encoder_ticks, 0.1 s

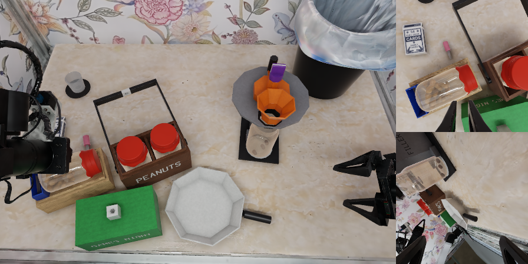R joints -35 85 52 -75 -49 4, 217 -302 121, 27 73 -62, -61 -37 -70, 92. L joints -1 63 61 -60 0 0, 254 297 192, 48 -1 -88, -1 -100 0, 17. Camera 3 -1 710, 51 3 -86, 3 -100 -2
1648,3013,2637,1198,1492,2091,92,2031,2761,2743,1360,2050,2045,17

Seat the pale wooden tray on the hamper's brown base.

1648,3013,2637,1198,1492,2091,93,2132,2716,2679,1362,2054,2066,16
